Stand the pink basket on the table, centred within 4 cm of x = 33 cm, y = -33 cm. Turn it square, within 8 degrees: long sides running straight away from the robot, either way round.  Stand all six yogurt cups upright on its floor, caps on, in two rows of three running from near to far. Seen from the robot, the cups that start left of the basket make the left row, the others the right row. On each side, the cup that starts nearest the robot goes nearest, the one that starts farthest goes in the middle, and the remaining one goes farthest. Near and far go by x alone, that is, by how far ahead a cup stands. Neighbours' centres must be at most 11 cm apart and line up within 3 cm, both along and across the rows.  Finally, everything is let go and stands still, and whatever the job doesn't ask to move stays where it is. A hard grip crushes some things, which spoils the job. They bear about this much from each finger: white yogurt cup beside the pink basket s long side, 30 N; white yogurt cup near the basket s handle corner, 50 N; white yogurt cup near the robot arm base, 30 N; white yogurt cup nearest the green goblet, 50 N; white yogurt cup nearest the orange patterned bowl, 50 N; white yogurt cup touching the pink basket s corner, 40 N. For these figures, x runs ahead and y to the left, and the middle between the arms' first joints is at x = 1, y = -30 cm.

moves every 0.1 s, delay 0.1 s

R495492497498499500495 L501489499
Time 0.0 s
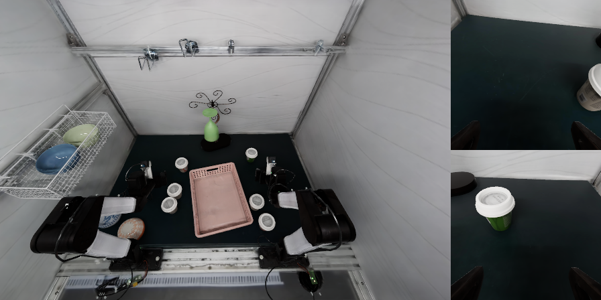C550 R557680367500547588600500500095 L405682363495548588599495509094

R490485494495498500495 L501479499499501500500
R471466483486494501493 L512459490492505499500
R454451476478491502493 L522443484486509499500
R441458464467489501493 L537453469474516500500
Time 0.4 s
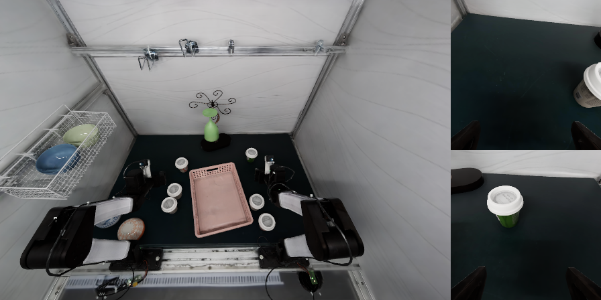C550 R551673365495552585600500505087 L405675362496551586600495508094

R439484449457490499493 L547483452461521502500
R443518437448491496493 L551519437449523506500
R449533431446493494493 L550534428445524510500
R462531439453496493493 L541529433452522512500
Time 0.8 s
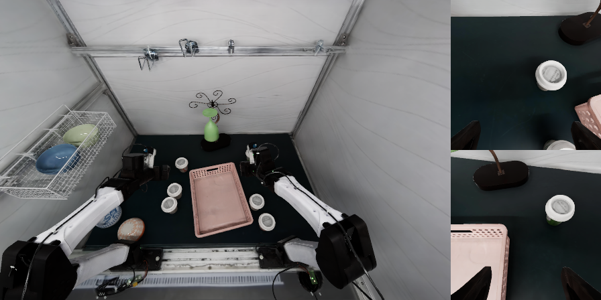C550 R524660355481578560597507522075 L423661353512575565599497485094

R471521448462497495493 L530520441460518513500
R485511462474499496493 L515512455472512510500
R493505474483501498493 L507506468481508507500
R499502483490501499493 L500503480489504504500
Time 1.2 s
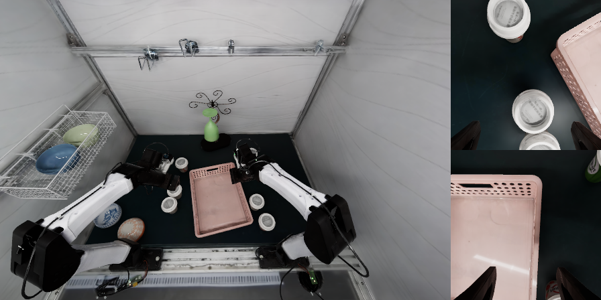C550 R516665344482592534597510524065 L432666339512593536595499469094

R500500489494501499493 L499499489494502503500
R499499494497501500493 L499497495497501502500
R498498497498500500493 L500495498
R497497498499500500493 L500495499
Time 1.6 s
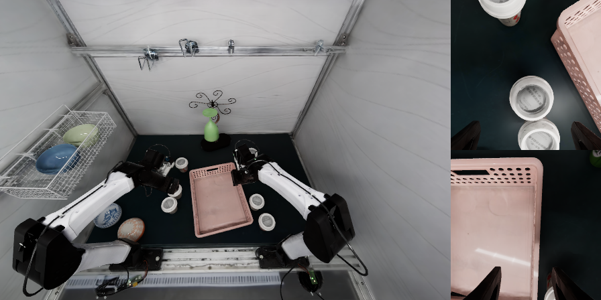C550 R517665342483594531597510522054 L432667337511594531595500469094

R497497498499500500493 L500495500
R498498498499500500493 L500496500
R499499499499500500493
hold
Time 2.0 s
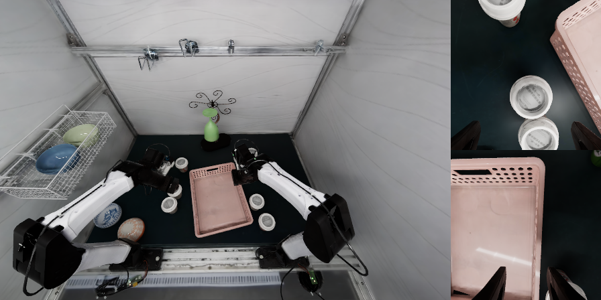C550 R516665342483594530597510522044 L432666337511595531595500468094

hold
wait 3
R504504504
R509509507
R509523507
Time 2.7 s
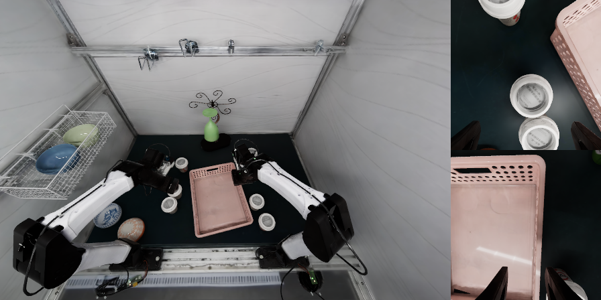C550 R516665342483594529597511522043 L432666337510595530595500468094

R508536506
R505544502
R502542503
R500530506503499501500
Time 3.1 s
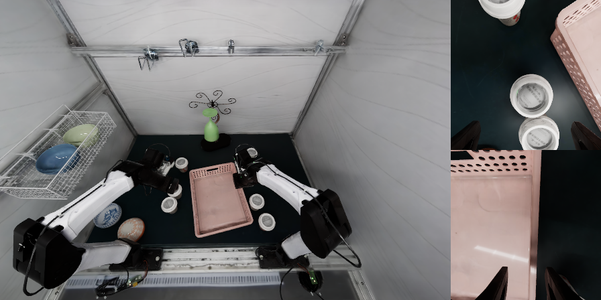C550 R519677341485595526597510521043 L432666337510595530595500468094

R499522507504499501500
R500514507504499501500
R501511505503499501500
R502508503
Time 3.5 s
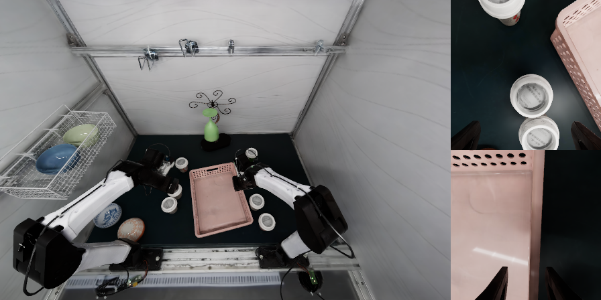C550 R518681343483594529597511522043 L432666337510595530595500468094

R503507501
R504507500
R504507499
R505507498
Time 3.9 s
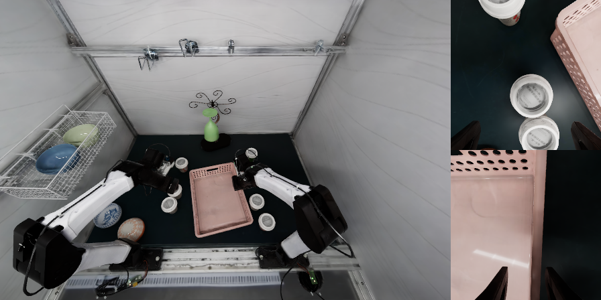C550 R517681344482594530597511522043 L432666337510595530595500468094

R504506498
R502503500
hold
hold
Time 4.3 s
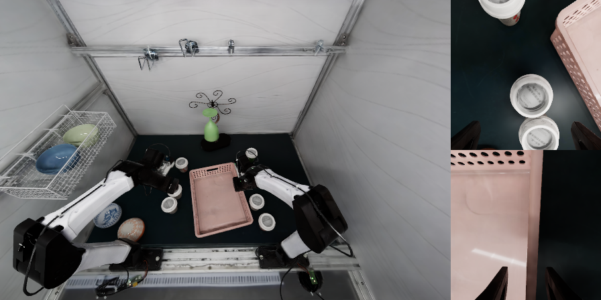C550 R518683343483594529597511522043 L432666337510595530595500468094

hold
hold
hold
R501500499500501500460 L505505504
R501500499500501500460 L510510508
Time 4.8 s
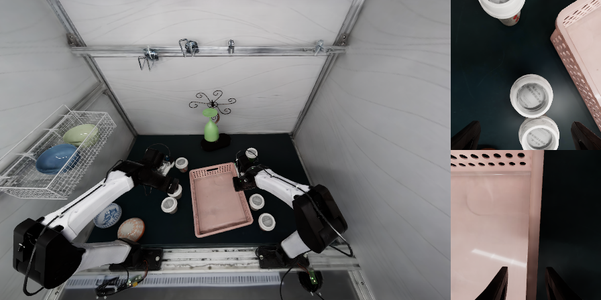C550 R518683343483594529597511523020 L432666337510595531595500468094

R500500499500501500481 L510524508
R499499499500500500493 L507535507
R499499499500500500493 L502540503
R500499500500500500493 L500542500
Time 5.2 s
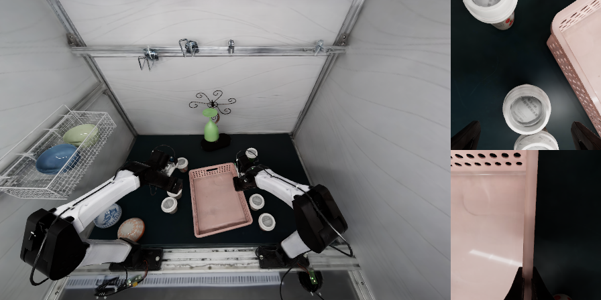C550 R519683343483594530597510522008 L434674339510595530594500466094

R498497501 L501533501
R496494502 L501526502
R496491506500503500493 L501517501
R498488511500507500493 L500512500
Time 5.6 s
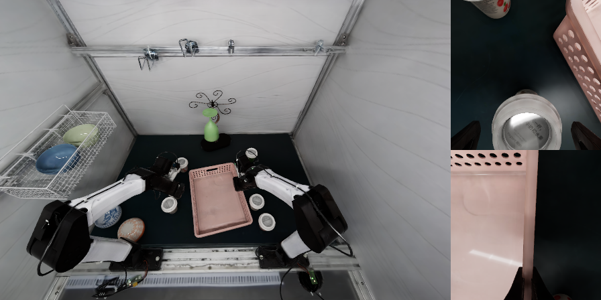C550 R519683343484594529597510522008 L435682340510595531594500467094

R500488516500512501493 L499509497
R503489521501516501493 L498509496
R504490521502517501493 L498509493
R504490520502516501493 L498509493
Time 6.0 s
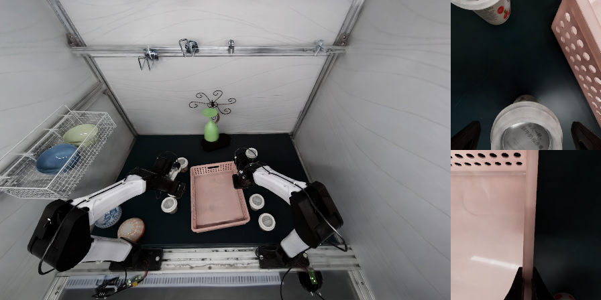C550 R519682346487595529599510512008 L435682341511594533594500467094

R503491517503513501493 L497509492
R502491514503509501493 L497509492
R501496511503506501493 L497508493
R500501510503505501493 L499504497
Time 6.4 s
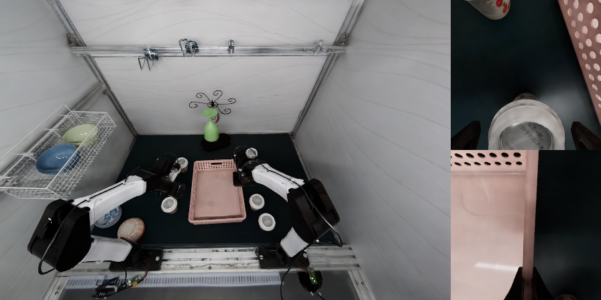C550 R520682348490595529599509504008 L435684339510594531595500467094

R500503510503504501493 L500502499
R500504510503504501493
R500504509503503501493
R501504509502503501493
